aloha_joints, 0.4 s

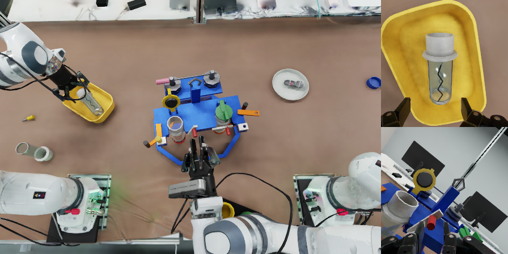R joints 139 19 -39 -124 -76 97 100, 154 21 316, 99 10 -6, 11 -78 62, 29. L joints -3 3 10 -140 -13 130 -28, 427 546 122, -18 -16 -97, 68 -73 0, 72. Camera -14 30 934, 33 2 -94, 0 -100 -2
[-0.045, 0.053, 0.176, -2.438, -0.230, 2.271, -0.485, 0.85, 2.433, 0.323, -0.677, -2.164, -1.318, 1.694, 1.742, 0.34]

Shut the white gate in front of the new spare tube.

[-0.045, 0.053, 0.176, -2.438, -0.230, 2.271, -0.485, 0.84, 2.382, 0.372, -0.683, -2.122, -1.334, 1.758, 1.737, 0.34]
